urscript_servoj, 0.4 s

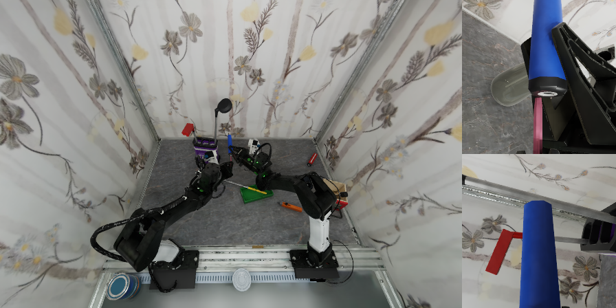R joints 34 116 67 56 -15 78, 450 58 244, 65 75 11, 25 -7 -97, 24. L joints -34 80 44 21 -2 -53, 370 66 224, 82 -50 -28, -15 -66 74, 14. Camera -112 73 897, 63 -2 -78, -1 -100 1
servoj([0.6012, 2.0206, 1.1753, 0.9850, -0.2539, 1.3698]) # right
rq_move(191) # right
servoj([-0.5938, 1.4008, 0.7671, 0.3602, -0.0428, -0.9194]) # left
rq_move(218) # left

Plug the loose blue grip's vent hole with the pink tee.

servoj([0.6014, 2.0206, 1.1753, 0.9850, -0.2549, 1.3698]) # right
rq_move(255) # right
servoj([-0.6166, 1.3506, 0.7129, 0.3802, -0.0567, -0.9283]) # left
rq_move(255) # left
